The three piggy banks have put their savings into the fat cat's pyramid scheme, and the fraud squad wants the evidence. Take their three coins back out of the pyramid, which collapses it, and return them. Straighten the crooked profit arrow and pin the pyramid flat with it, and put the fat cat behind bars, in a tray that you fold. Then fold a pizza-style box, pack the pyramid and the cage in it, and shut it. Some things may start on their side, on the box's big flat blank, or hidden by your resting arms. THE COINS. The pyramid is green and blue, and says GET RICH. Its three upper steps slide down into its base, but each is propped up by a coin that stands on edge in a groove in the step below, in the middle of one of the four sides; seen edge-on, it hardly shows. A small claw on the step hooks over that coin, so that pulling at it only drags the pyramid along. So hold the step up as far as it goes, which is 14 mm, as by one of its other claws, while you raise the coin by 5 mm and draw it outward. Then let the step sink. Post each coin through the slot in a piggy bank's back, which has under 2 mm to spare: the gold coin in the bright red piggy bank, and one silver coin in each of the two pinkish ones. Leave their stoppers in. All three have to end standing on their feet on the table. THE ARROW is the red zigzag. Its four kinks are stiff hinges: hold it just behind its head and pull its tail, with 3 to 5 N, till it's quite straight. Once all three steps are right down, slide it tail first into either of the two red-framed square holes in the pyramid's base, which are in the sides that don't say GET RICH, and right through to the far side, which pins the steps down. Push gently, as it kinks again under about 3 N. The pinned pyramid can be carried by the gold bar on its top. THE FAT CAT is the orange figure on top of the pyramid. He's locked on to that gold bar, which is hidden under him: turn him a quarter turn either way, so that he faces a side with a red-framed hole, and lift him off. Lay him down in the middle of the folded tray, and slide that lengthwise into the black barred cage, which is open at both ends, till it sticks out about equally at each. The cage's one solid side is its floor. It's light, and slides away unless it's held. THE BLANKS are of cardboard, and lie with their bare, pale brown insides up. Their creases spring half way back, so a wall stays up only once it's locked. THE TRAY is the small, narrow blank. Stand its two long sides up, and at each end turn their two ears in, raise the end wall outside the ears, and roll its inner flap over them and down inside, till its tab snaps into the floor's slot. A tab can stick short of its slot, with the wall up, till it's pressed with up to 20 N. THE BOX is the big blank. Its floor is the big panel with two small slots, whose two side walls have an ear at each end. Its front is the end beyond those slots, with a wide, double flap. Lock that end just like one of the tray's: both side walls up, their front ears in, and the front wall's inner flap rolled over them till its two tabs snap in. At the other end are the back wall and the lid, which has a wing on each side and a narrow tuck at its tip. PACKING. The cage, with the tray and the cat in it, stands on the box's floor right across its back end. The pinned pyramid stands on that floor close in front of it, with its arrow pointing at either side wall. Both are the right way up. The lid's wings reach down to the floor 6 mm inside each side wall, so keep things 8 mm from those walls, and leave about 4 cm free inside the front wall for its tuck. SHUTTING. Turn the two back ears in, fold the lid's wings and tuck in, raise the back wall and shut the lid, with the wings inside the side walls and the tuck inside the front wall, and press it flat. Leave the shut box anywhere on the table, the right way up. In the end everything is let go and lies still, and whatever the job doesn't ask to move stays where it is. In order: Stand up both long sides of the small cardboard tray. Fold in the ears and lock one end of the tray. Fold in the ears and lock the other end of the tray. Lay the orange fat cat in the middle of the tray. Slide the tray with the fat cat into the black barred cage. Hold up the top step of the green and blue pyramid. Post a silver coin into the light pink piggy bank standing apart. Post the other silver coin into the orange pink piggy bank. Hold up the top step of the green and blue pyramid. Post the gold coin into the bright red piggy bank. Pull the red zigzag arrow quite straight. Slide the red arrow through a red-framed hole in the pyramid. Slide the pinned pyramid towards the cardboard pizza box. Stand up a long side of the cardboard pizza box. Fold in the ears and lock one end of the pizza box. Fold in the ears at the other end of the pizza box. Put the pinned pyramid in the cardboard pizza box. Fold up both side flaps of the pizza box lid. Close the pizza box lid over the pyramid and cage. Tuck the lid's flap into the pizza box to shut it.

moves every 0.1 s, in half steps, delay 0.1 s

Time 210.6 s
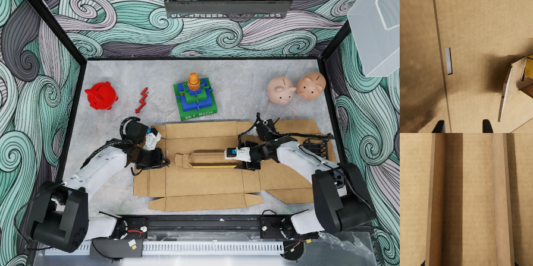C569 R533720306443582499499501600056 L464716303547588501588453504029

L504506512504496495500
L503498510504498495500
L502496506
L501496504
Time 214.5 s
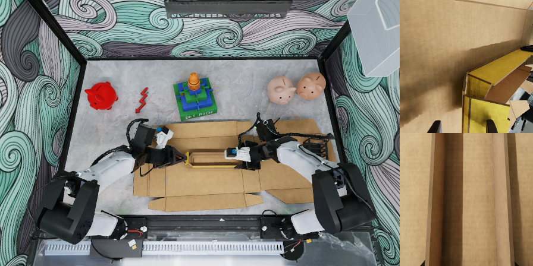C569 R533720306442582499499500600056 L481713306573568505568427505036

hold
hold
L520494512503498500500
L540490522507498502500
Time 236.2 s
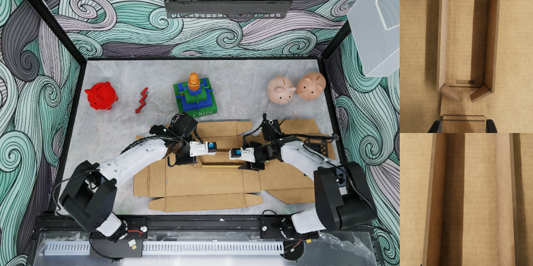C569 R537721306442582499499501600056 L492708308538593500512495401035

L464484490458424492500
L463490488457420490500
L463492485455418492495
L465492487456416489495
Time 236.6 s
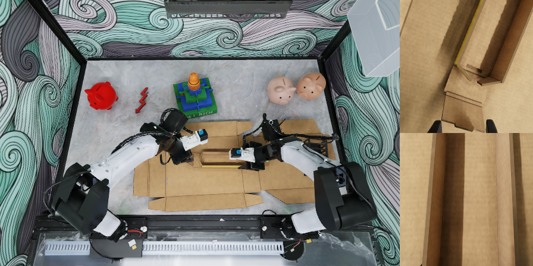C569 R537721306442582499499501600056 L486707308540592498548477415034

L467488490457414488495
L467486490457414488500
L469484493457414488500
L469486493459416486500
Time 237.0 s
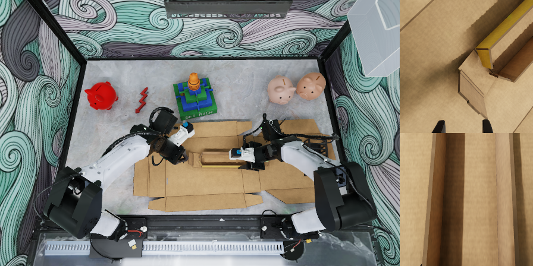C569 R537721306442582499499501600056 L481707308543590498577462448029

L469492493462420487500
L471498492463424488500
L484514495471442489500
L492528496480456490500
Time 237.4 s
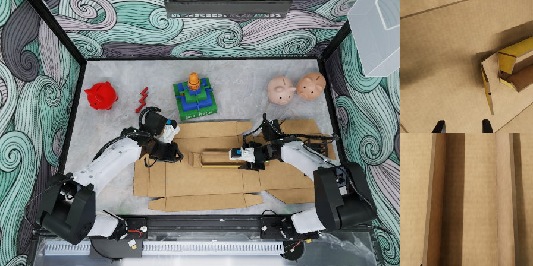C569 R537721306442582499499501600056 L477708307546589499588455483029

L498538497488474491500
L502542499492484493500
L501536502496492495500
L500532500498496497500
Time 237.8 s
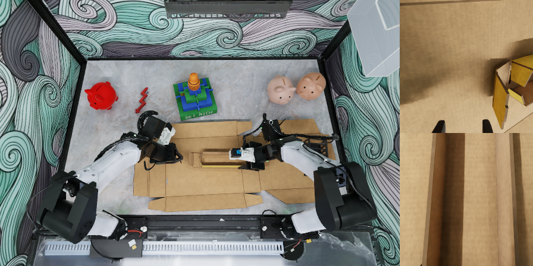C569 R537721306442582499499501600056 L477714307548588500588452499029

L498520497
L498512494
L497510492
L494510489
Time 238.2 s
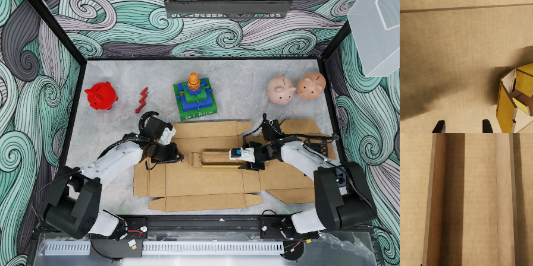C569 R537721306442582499499501600056 L477715308548587501587452499029

L493510488
L493510488
L493510488
L493510488
L493510488
L495510486
L494510489
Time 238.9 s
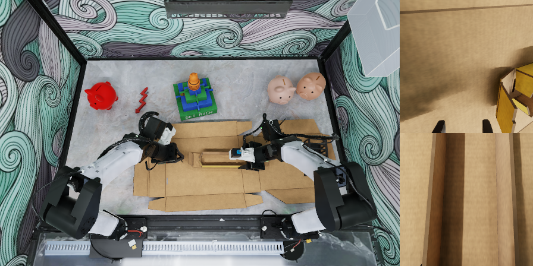C569 R537721306442582499499501600056 L477716307548587501587452499029

L495506494
L498502497
L498502497
L498502497
L498504497
L498502497
L498502497
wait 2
L496502498
hold
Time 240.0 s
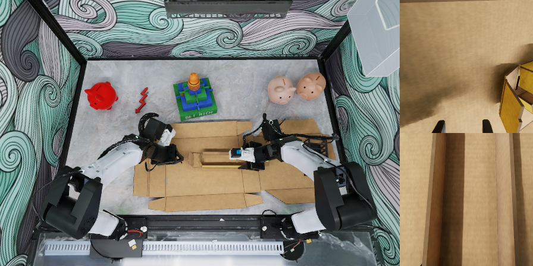C569 R537721306442582499499501600056 L476716306549587500587451500029

hold
hold
hold
L527502499501500484500
L549502498501500472500
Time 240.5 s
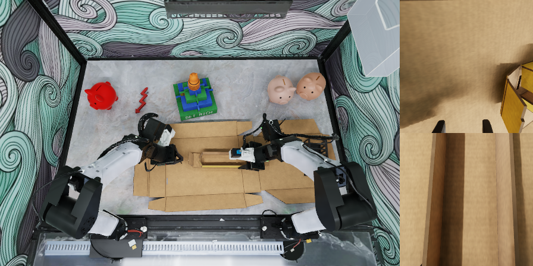C569 R537721306442582499499501600056 L477716306550587500587450500029

L550502496501502472500
L554492504501502466506
L556482507503502462506
L552480508505500464500
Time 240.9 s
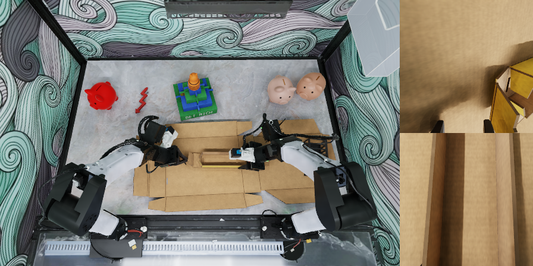C569 R537721306442582499499501600056 L482717306562579500579438502034

L546480504503502468500
L542480505503502475500
L539480505503504478500
L537480502504504479500
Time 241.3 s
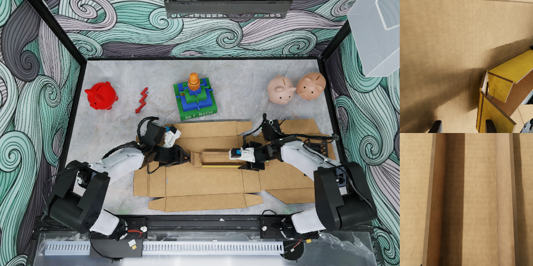C569 R537721306442582499499501600056 L487716307571570501570429503034

L536484500502504480500
L533484500504504482500
L532486498502504483500
L524488499503502488500
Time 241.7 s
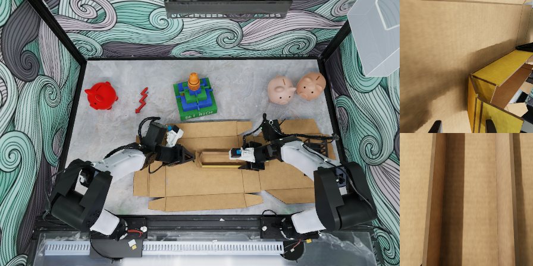C569 R537721306442582499499501600056 L490715307576565501565424503034

L520490500503502490500
L517490499502504493500
L516490498504504495500
L514492499504504495500
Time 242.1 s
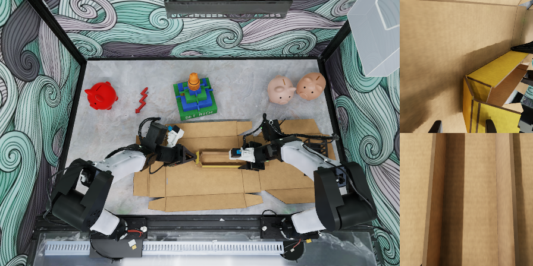C569 R537721306442582499499501600056 L491715307577564501564423503034

L514492499504504495500
L513492497504504495500
L513494497503504498500
L513494497503504498500
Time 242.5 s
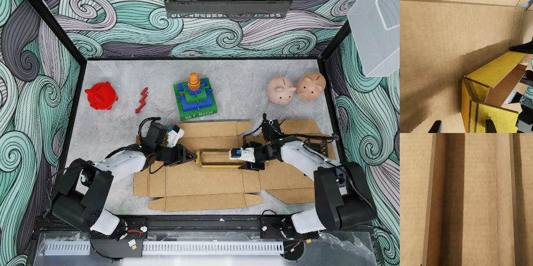C569 R537721306442582499499501600056 L491714307578563501563422503034

L513494497503504498500
L513494497503504498500
L512494499503504498500
L512494499503504498500
L510494500
L510494500
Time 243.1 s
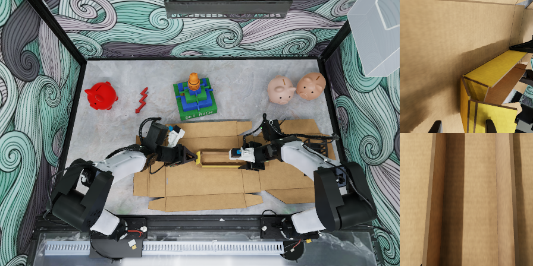C569 R537721306442582499499501600056 L491714307578563501563422503034

L508494501
L508494501
L507496502
L507496502
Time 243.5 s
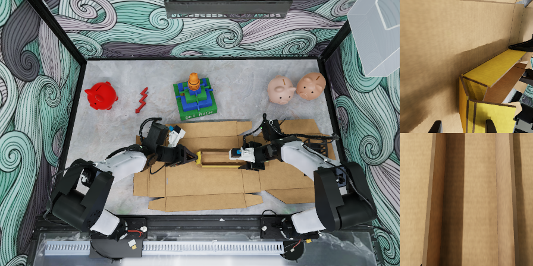C569 R537721306442582499499501600056 L492714307578563501563422502034

L507496502
L507496502
L506496501
L504496502
L502496503
L502496503
L502496503
L523490513504500499500
L546482523508498501500
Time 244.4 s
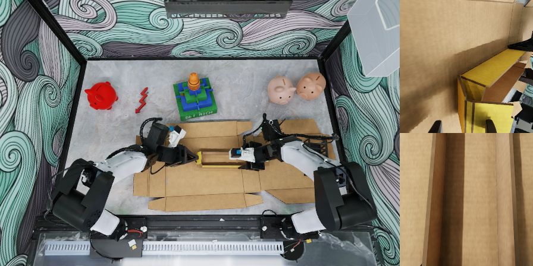C569 R537721306442582499499501600056 L492714306578563501563422502034

L552484518505496509500
L547490514502494519500
L521502511502494532500
L506508511504496540500
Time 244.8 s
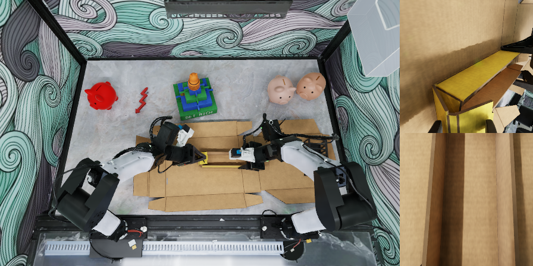C569 R537721306442582499499501600056 L500712306574567500567426500035

L496510511504496548500
L489512509505496552500
L486514508505496555500
L482514509505496555500
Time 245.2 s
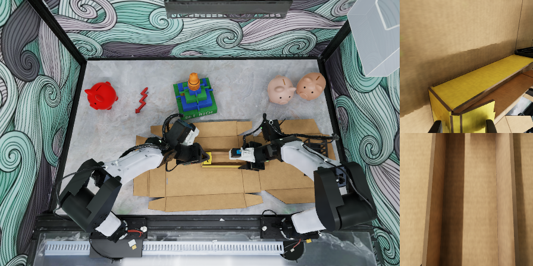C569 R537721306442582499499501600056 L502713307559581500581441500035

L481514508503496556500
L478512507503494556500
L476512506504494558500
L474512505504494558500
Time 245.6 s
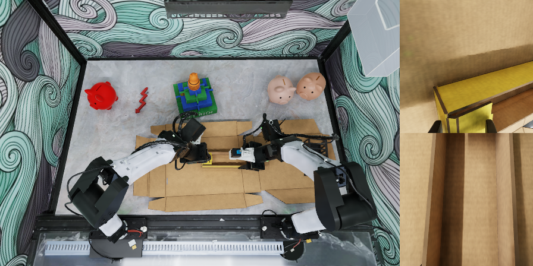C569 R537721306442582499499501600056 L503714307538592500592462499035

L472510504504494558500
L471510505504494558500
L470508503503494559500
L470506503503496559500
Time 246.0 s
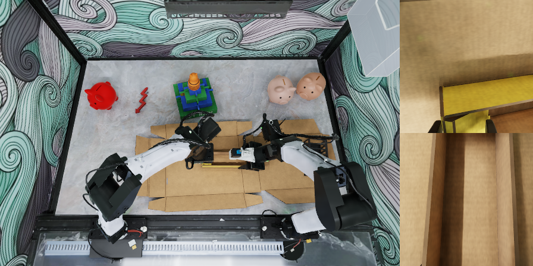C569 R537721306442582499499501600056 L503715307515599501599485499035

L467508506505496542486
L465510510508498524486
L465502514509498511480
L469498516508498504487
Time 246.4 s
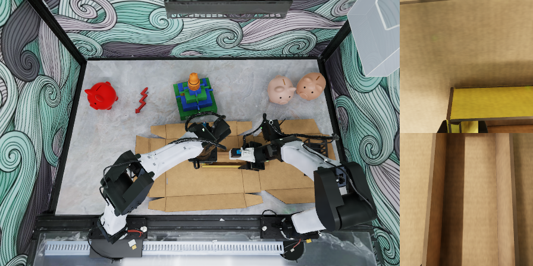C569 R537721306442582499499501600056 L501716307500600502600500499016

L475490514507500502491
L483488514508500501500
L486486511507500499500
L486486511506500501500
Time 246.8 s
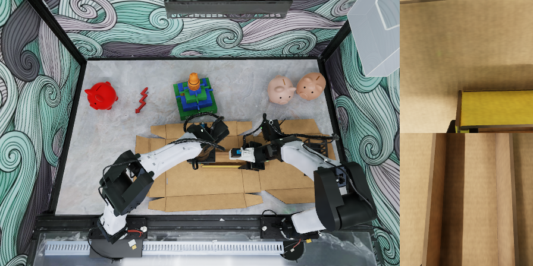C569 R537721306442582499499501600056 L500717307500600502600500499009

L486486511506500501500
L488490507504500502492
L490496503501498502492
L490500500500498503492
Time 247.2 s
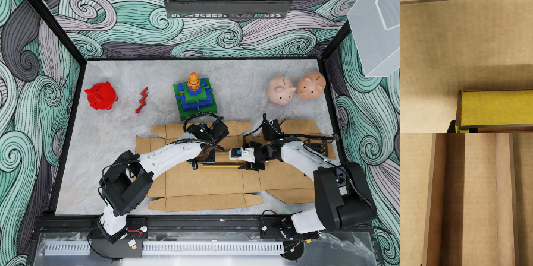C569 R537721306442582499499501600056 L500717307500600502600500499008

L492504496
L492508493497498502493
L492510496
L490510497
L490510497
L490510497
L490510497
L490508497
L492510496
L492508496
L492508496
R500500500500500500507 L492506496495498504493
R500500500500500500507 L492502493494498505493
R499500498500500500512 L492500493495498506493
R501500494497500500508 L491500495495498509493
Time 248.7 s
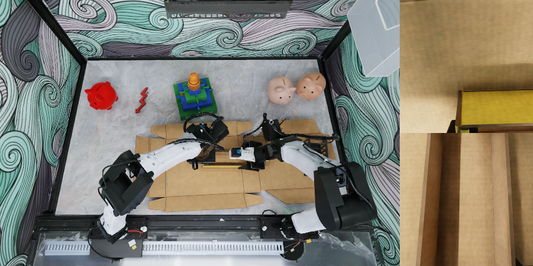C569 R537721307442582501500499600066 L500717307501600501600499499008

R512474499500500500500 L490500497496498508493
R523448497500500500500 L489500499496498508493
R545434493498500494500 L490500500499500506493
R556424494497500490500 L492500503
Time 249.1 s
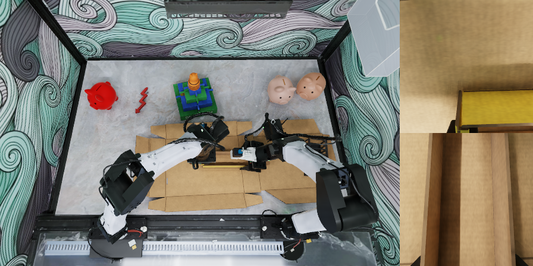C569 R540718307444583502500498600070 L500717307501600501600499500008

R560434486493500485500 L492502503501500502493
R541458478491498489500 L492502503
R538470478492498486508 L491502502
R536476482492498486508 L489502499499502506493
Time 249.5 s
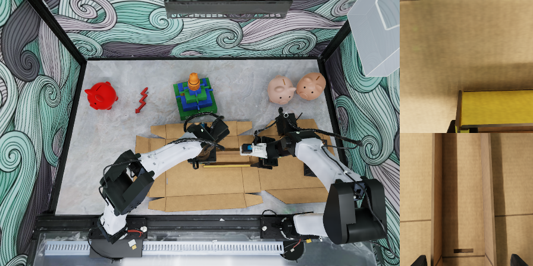C569 R548712307450587501501499600073 L501717307502600501600498501008

R537472492493500485505 L486502498499502506493
R533470497497500487500 L486502498499502506493
R526474495499500488500 L486502498499502506493
R519476492498500491500 L488502497499502506493
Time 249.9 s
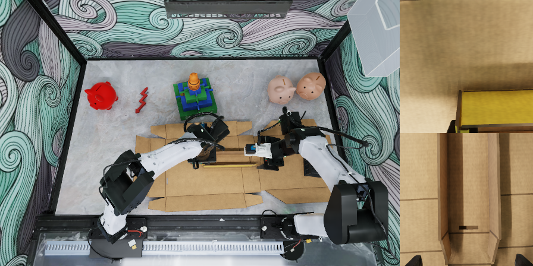C569 R554711307457591499501501600078 L501717307502600501600498501008

R518476494498500494500 L488502497499502506493
R516474498499500496500 L489502499499502506493
R517474499501502494500 L489502499499502506493
R516474498501500494500 L489502499
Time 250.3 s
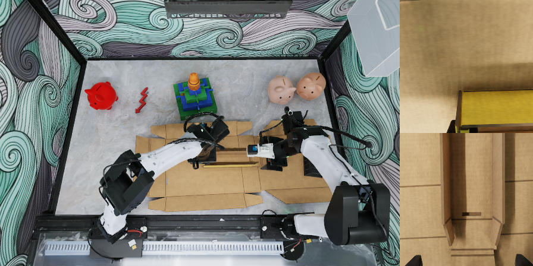C569 R557710306463593498501502600078 L501717307502600501600498501008

R510476497 L490502500
R504476499 L490502500
R500478500 L490502500
R497476500 L492502499
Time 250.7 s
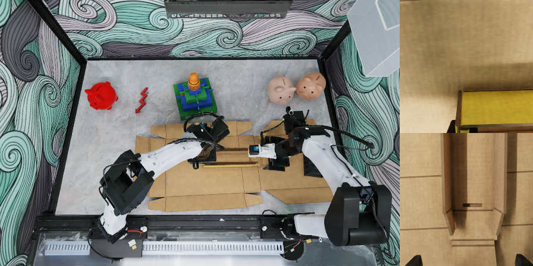C569 R559710306466594498501502600078 L501717307502600501600498501008

R496476501 L492502499
R496476501 L492502499
R496478501 L490502500
R496478501 L490502500
R496478501 L492502499
R496478501 L492502499
R496478501 L493502498
R496480501 L493502498
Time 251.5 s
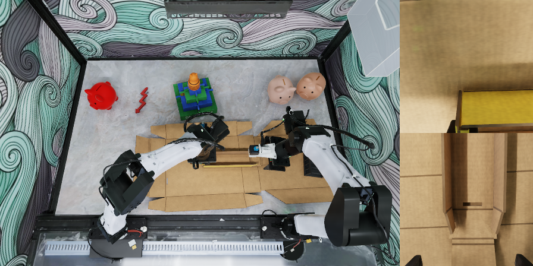C569 R559709306466594498501502600078 L501717307502600501600498500008

R496486498 L493502498
R495494496 L493502498
R495498496 L493502498
R494498499 L493502498
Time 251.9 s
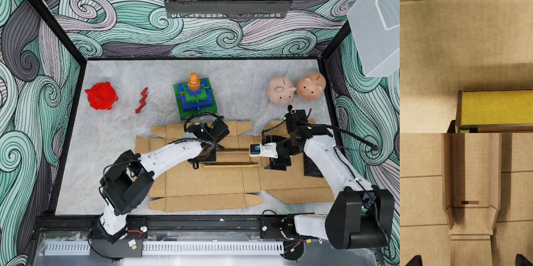C569 R559707306466594499501502600078 L501717307502600501600498500008

R496498501 L493502498
R494498502 L493502498
R494498502 L493502498
R494498502 L495500496
R494500502 L495502496
R496500501 L493500498
R496500501 L496500498
R496500501 L496500498
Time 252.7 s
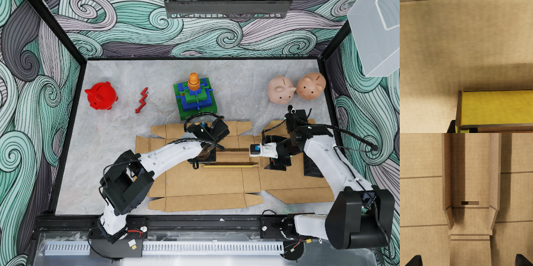C569 R559707306465594499501502600078 L501717307502600501600498499008

L496500498
R491516502498502504500 L496500498
R488530501 L496500498
R486538501497504502500 L496502498
R485546497496502501500 L496500498
R485544494494502499500 L496500498
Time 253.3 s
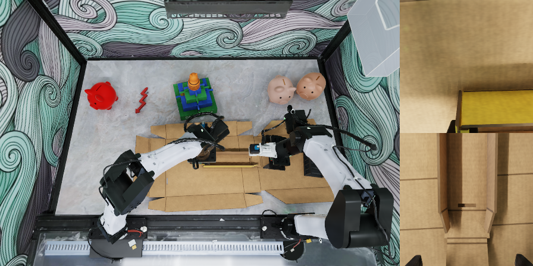C569 R558709306464593499501501600078 L501717307502600501600498499008

R484540495 L496500498
R489536496 L496500498
R489534496 L496500498
R488534497498502501500 L496502498
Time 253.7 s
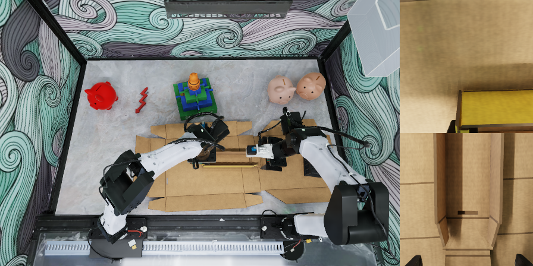C569 R557712306464593499501501600078 L501717307502600501600498499008

R488534494 L496500498
R488534494 L496500498
R491528495
R491524495
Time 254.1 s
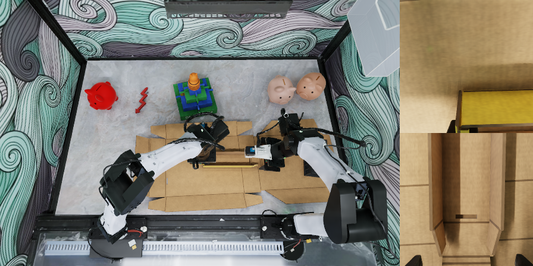C569 R556714307464593500501500600078 L500717307501600501600499499008

R494520492
R493520491494502499500
R493520488493502501500
R493520488493502501500
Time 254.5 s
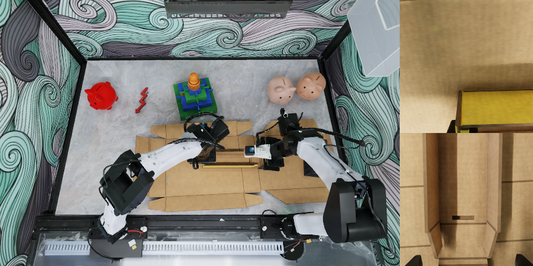C569 R556715307464593501501499600078 L500717307501600501600499499008

R496520488493502501500
R494520489494502499500
R496520488493502501500
R496520488493502501500
R496520488493502501500
R496520488494502499500
R496518488494502499500
R496518488494502499500
R494518489
R494518489
R496518488
R497518490
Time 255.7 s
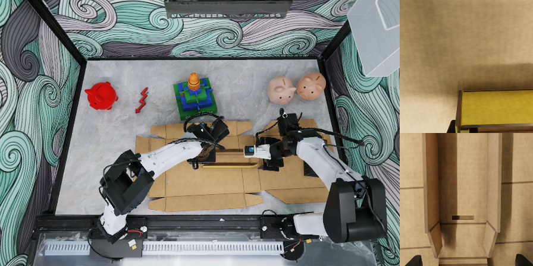C569 R555715307464593501501499600078 L500717307501600500600499499008

R497518490
R497518490
R497518490
R497518490
R495516491
R496512495
R499506498
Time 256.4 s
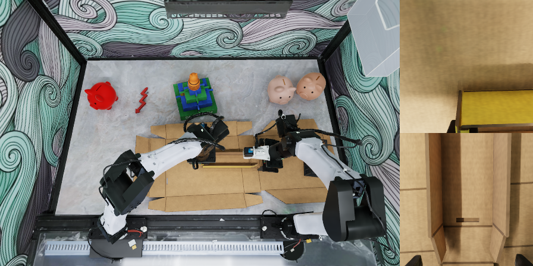C569 R555717306464593499502502600078 L500717307500600500600500499008

hold
hold
hold
R494502499498500501482
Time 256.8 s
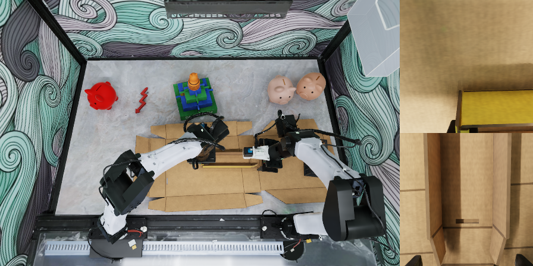C569 R555717306464593499502501600078 L500717307500600500600500499008

R487500503500500500482
R487498503500500500472
R488498504501500502481
R494498505501502502480
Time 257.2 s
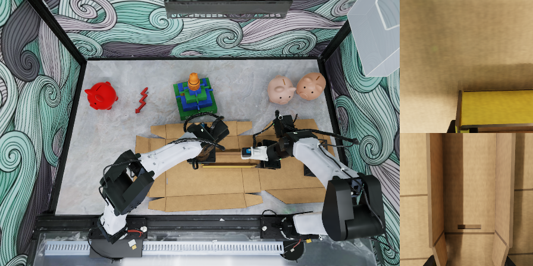C569 R553717306464593499501502600043 L500717307500600501600500499008

R492498506501500502489
R491498505501500502484
R488496504501500502490
R491496505501500502495
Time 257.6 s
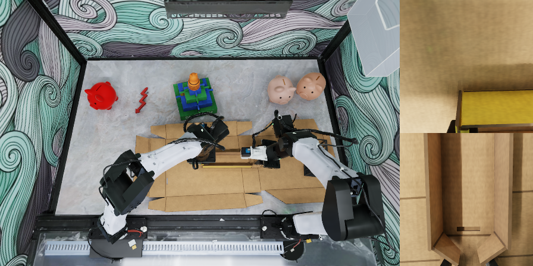C569 R553717306464593499502502600023 L500717307500600500600500499008

R494496505
R502486503501498502513
R511474501503498500513
R517452502503498500508
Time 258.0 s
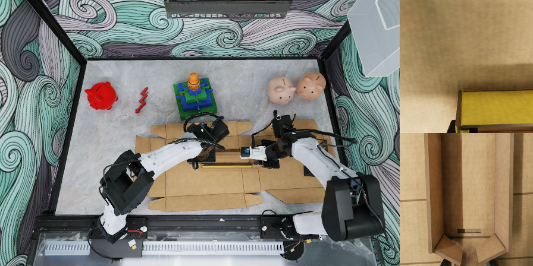C569 R552717305464593498502503600035 L500717307500600500600500499008

R519430505504500502500
R525428509495522506500
R530440502482544509500
R534468491465564510500
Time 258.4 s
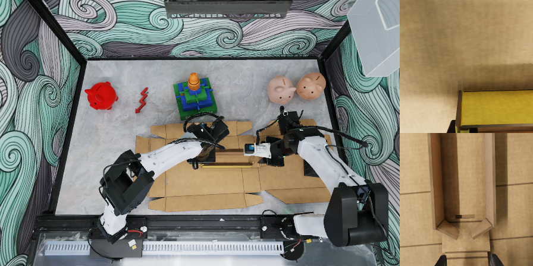C569 R556709307463593500510504599036 L500717307500600500600500499008

R536484487456578509500
R535492493453586508496
R535494496453590508500
R536492500455592510495
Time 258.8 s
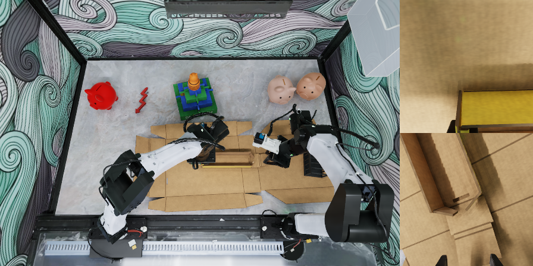C569 R562709305459591496547525584033 L500717307500600500600500499008

R535488503456592509500
R535486503456592509500
R535486503456592509500
R532488503457590510500
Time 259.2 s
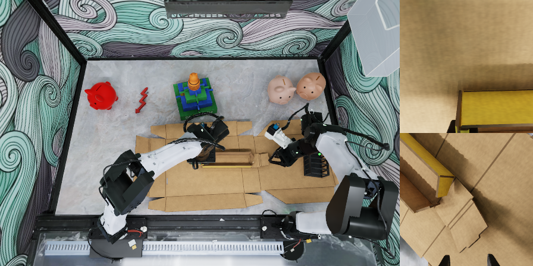C569 R568709304455589497577541548030 L500717307500600500600500499008

R531492504457588510500
R524508504466572509500
R516524505475556507500
R508536507485534504500
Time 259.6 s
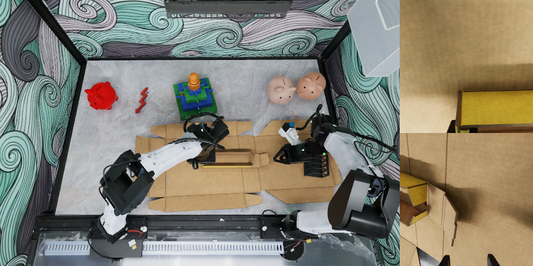C569 R572711304451587499587549507030 L500717307500600500600500499008

R504546505492520503500
R503538508498510501500
R504528512503506500500
R505514514506504501500
